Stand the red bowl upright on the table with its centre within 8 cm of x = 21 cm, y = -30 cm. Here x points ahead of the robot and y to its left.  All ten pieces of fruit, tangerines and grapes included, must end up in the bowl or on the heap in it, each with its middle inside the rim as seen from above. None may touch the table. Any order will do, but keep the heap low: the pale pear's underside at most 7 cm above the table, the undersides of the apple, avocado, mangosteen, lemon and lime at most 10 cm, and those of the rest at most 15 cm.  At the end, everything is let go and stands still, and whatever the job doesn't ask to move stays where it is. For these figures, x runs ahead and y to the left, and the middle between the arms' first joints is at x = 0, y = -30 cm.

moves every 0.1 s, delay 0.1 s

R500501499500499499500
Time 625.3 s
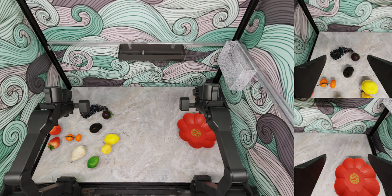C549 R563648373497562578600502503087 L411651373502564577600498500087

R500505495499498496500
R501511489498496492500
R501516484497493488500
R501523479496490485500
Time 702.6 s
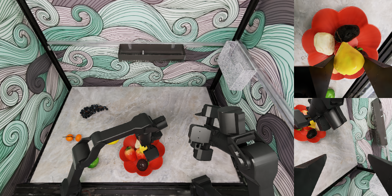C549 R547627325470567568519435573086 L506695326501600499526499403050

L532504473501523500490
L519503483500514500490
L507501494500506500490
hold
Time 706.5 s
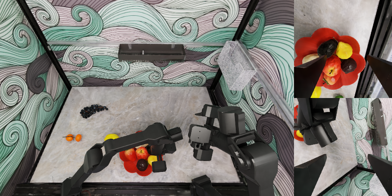C549 R547627325470567568519435573086 L513695321501600499509499400086

hold
hold
L496500505
L488501516500501501500
L474502532
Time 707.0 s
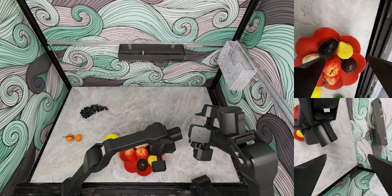C549 R547627325470567568519435573086 L509695325500600498509498400086

L459503544501502501500
L446505550501503500500
L435507550501504500500
L427508545501504501500
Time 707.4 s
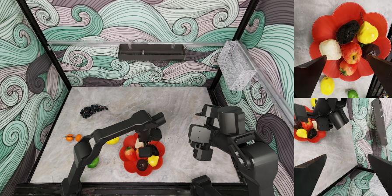C549 R547627325470567568519435573086 L491697342500600499505499400086

L423510536501503501500
L424512525501503501500
L430512516501503501500
L441511509501503501500
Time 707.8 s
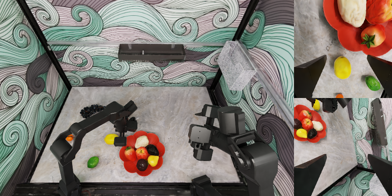C549 R547627325470567568519435573086 L458701353500600499500499400086

L456509503
L473506500500502500500
L490502500
hold
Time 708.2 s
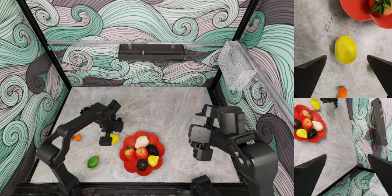C549 R547627325470567568519435573086 L448703354500600499498499400086

hold
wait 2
L499506500499494500500
L499512499499488500500
L499513500500487500500
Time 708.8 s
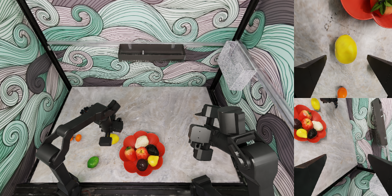C549 R547627325470567568519435573086 L448705353500600499506499400086

L500513500500493500500
L500514501
L500516501
L500515500
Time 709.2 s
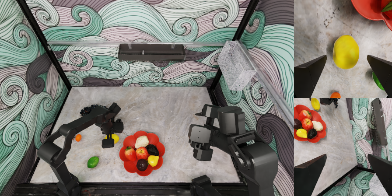C549 R547627325470567568519435573086 L448712353500600499512499401086

L500515500
L500514501
L500513500
L501507500
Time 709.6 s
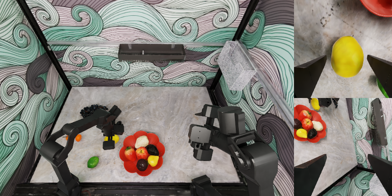C549 R547627325470567568519435573086 L448717353500600499512499401086

L500503500500500500460
L500500500500500500460
L500500500500500500460
L500500500500500500460
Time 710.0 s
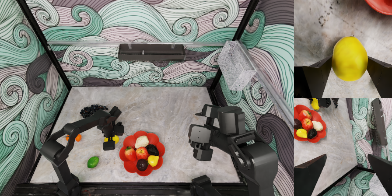C549 R547627325470567568519435573086 L448717353500600499512499401057

L500500501500500500460
L500500500500500500460
L500500500500500500460
L500494500
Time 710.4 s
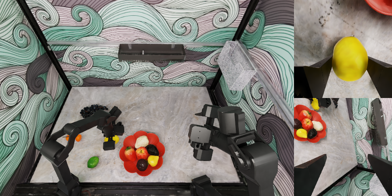C549 R547627325470567568519435573086 L448717353500600499512499401057

L500488500
L500485500
L500485500
L499485499
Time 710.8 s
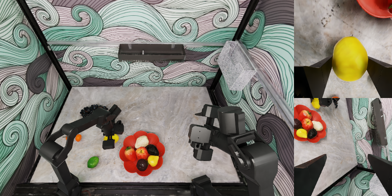C549 R547627325470567568519435573086 L448711353500600499512499401057

L499485499
L500486500
L500492500
L500497500
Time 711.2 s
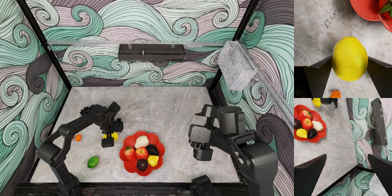C549 R547627325470567568519435573086 L448707353500600499512499401057

hold
hold
L505498497500503500490
L519491489500511500490
L536483477500522500490
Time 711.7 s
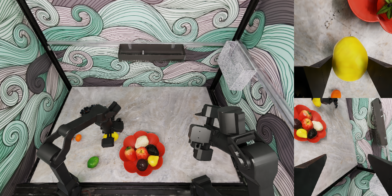C549 R547627325470567568519435573086 L451706352500600499507499400057

L547475465501530500490
L552471453501536500490
L550469444500539501490
L542470441500538501490
